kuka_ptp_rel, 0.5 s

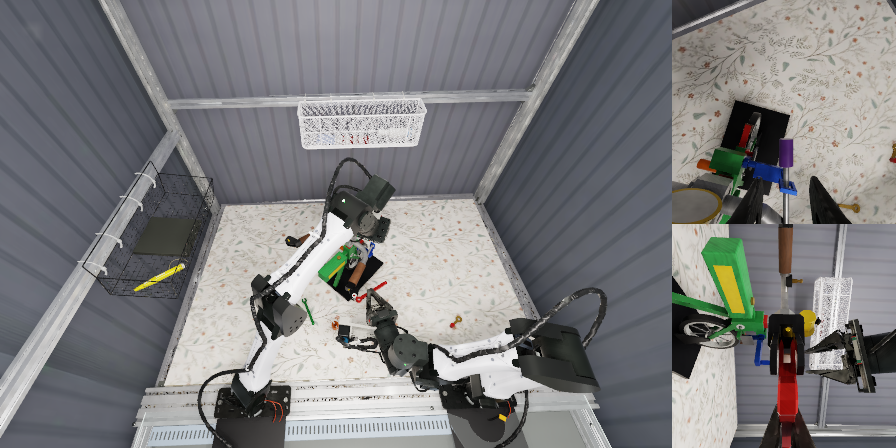R joints 80 84 26 59 65 -94, 207 -20 212, 97 25 2, -3 3 100, 7. L joints -44 124 142 -76 -5 -16, 373 -44 266, 44 -31 -84, -48 -87 7, 33. Camera -118 74 898, 64 -1 -77, -3 -100 -1

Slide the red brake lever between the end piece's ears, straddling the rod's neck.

R: GRIP(0.0)
L: PTP_REL {A1 0.01, A2 0.33, A3 0.58, A4 -0.50, A5 0.03, A6 0.07}
L: GRIP(33.9)
